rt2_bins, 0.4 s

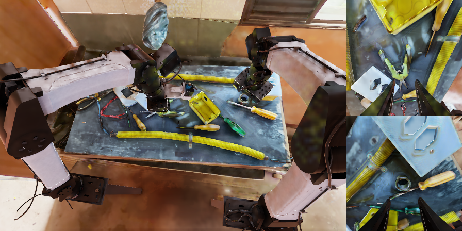R 384 -254 70, 10 -7 -99, -64 -76 -1, 57. L 305 35 74, 5 -14 -99, -98 -21 -2, 43. Camera 30 -72 638, 39 11 -91, 14 -99 -6

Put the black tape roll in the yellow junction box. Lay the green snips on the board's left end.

0 129 128 128 128 127 128 102 128 126 126 127 129 125 141
